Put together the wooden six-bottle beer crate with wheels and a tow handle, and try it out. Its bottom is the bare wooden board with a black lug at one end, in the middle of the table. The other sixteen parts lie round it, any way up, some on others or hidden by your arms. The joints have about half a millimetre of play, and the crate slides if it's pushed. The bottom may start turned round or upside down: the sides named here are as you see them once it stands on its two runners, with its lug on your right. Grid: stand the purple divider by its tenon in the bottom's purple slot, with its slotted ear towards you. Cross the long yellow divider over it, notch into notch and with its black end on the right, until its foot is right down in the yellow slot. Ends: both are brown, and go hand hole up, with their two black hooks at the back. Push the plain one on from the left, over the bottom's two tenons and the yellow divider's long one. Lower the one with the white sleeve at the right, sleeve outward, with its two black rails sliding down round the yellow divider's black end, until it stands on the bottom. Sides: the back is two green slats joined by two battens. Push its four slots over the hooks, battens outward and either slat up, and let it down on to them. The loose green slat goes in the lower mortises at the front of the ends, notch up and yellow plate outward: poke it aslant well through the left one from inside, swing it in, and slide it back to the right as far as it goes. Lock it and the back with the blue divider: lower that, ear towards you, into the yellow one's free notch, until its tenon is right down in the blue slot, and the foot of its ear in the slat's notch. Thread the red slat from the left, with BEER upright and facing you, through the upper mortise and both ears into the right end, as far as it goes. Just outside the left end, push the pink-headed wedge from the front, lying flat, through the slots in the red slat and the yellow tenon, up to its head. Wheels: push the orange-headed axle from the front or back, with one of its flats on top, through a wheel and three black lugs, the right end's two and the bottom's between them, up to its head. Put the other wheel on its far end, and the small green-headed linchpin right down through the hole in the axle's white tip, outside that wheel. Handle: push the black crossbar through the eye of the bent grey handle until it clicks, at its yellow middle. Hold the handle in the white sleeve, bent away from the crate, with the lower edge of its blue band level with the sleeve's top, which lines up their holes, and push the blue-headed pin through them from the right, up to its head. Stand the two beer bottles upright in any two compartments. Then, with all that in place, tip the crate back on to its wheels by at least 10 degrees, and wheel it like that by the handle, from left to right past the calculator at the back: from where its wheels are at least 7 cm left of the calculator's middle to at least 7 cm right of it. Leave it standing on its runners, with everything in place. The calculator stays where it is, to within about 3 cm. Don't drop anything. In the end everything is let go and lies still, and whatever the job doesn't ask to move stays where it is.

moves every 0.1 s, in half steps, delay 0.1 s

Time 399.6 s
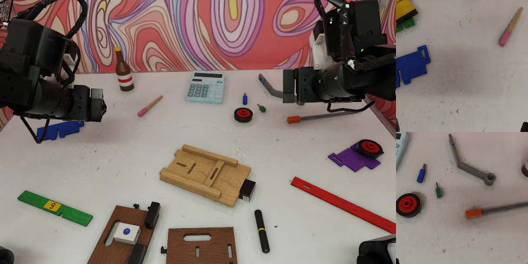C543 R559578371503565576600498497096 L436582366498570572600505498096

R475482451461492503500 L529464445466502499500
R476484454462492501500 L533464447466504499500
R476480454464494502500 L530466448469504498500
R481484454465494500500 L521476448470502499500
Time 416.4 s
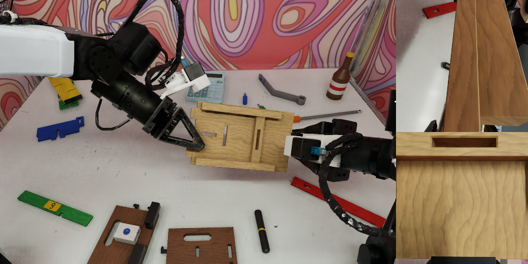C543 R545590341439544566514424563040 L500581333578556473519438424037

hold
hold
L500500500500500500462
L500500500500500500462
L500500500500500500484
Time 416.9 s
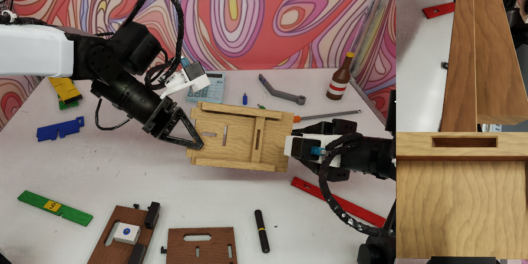C543 R545590341439544566514424563040 L500581333578556473518438424012

L500500500500500500492
L500500500500500500492
L500500500500500500492
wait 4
R500500500500500500527
R500500500500500500527
R500500500500500500524
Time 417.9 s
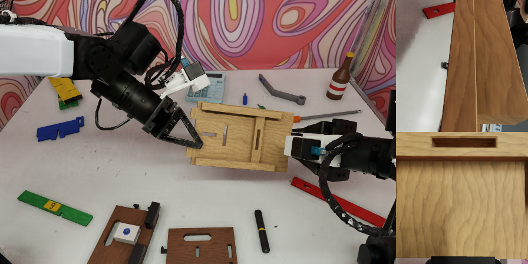C543 R545590341439544566514424563053 L499581333578557473519438424008

R501506498 L501496498
R499508497 L504494498
R499508497 L504494498
R499508497 L504494498
R501508498 L504494498
R499508497 L504494498
R499508497 L504494498
R501506498 L503494499
R515498483 L503496499
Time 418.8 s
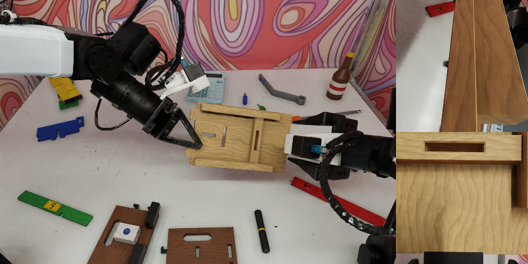C543 R545589341439543567514424563066 L499582333577557474520438424008

R528488468
R536478458497500498500
R531466451495494497500
R504472458479488492500 L499500502512504500492
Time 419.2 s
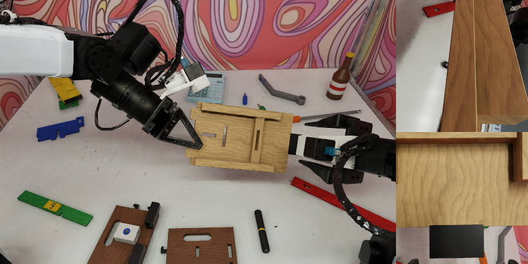C543 R551588338442544569516424563066 L499581333578557473519437424008

R479484465465486489500 L496502502522506501492
R465496473453486484500 L492504502537510503492
R474502480449496477500 L488506505550510506492
R497508489460508481500 L482508508556510507492
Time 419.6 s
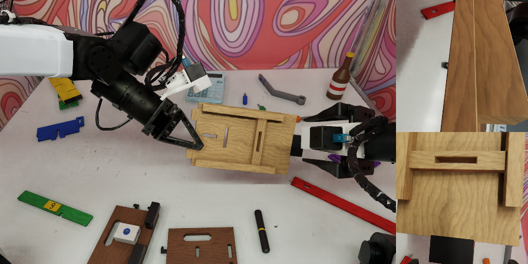C543 R547582334438555556506432573066 L500581332577558474515444419008

R511512493473512487500 L480514511559510509492
R518514492484514491500 L483514509560514507492
R515510495490510494500 L485514510562514508492
R511504497491508495500 L481514517561510510492
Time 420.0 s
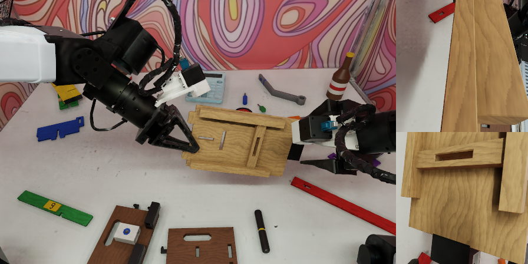C543 R546583333441564549503441581066 L498581331575564484509466406008

R510502499493506496500 L481514521563508511492
R507498500498504496500 L481514521564508509492
R504498500 L481512524564508509492
L481510524564508509492
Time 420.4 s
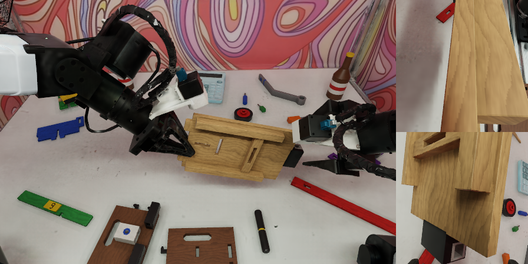C543 R547584333444567549504443582066 L496582330573568495501492400008

L484508528564506509492
L483506529565506508492
L483504529563504507492
L484502532563504507492
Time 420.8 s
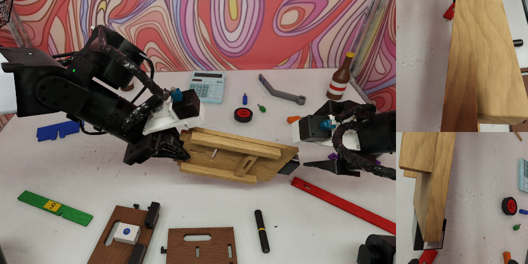C543 R547584333444567549504443582066 L494584329571570507492518402008

L485500530565504508492
L485498533566504506492
L484496532564504505492
L484494535565502503492
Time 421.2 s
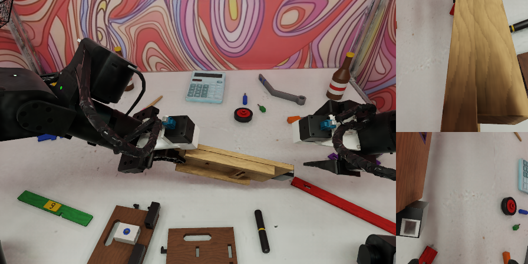C543 R547584333444567549504443582066 L492586329571568519484542411008

L487490534565502503492
L487488534565502503492
L487486534566500502492
R493496500485500494500 L486486536566500502492
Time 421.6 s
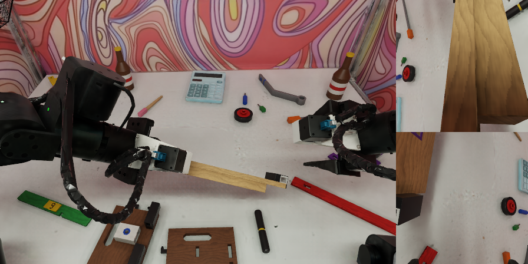C543 R547584333444567549504443582066 L490587329572563530475564427008

R484492500470498487500 L485484533566500499492
R476492498457498482500 L487480534566500499492
R479504492449502477500 L487476534566500499492
R485510486445504475500 L488472532567500497492
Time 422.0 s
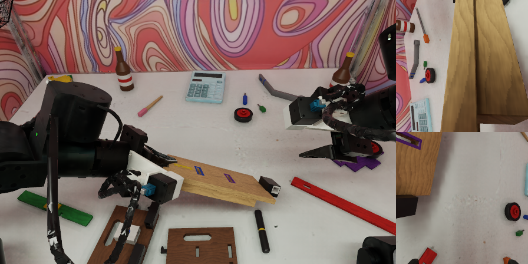C543 R543579334446574539498452588066 L487589329574555540468580449008

R489512482446506473500 L488472532562500497492
R498514480457506479500 L489470531550496494492
R498512476463506481500 L491468532545494494492
R499510474464504482500 L490468533543492493492
